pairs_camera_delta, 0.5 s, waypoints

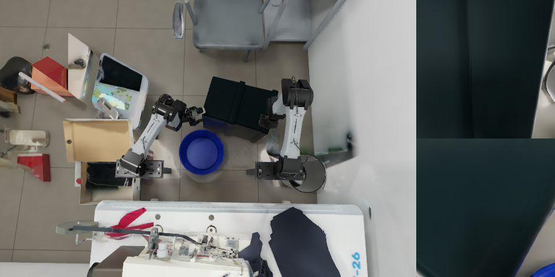R -37 -146 1366, 81 -18 56, 31 94 -14, 61. L 345 -79 1298, 7 18 98, 96 26 -11, 0. Camera 1705, 0 -16 -99

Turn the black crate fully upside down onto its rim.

R: position x=-8 y=+3 z=+4 rotation rx=-1.8 ry=-1.6 rz=-0.5 grip=+1 | L: position x=-10 y=-1 z=-8 rotation rx=-0.2 ry=-2.0 rz=+0.4
